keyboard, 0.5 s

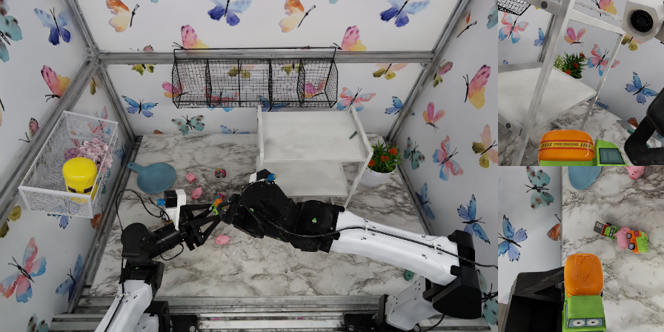R -45 583 333, -65 57 50, 66 75 0, 50. L -89 614 346, 87 -9 49, 43 -35 -83, 45. Camera 872, 0 77 63, 100 -1 0

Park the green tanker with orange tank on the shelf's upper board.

R> a8 f11 w8 l1 L> x5
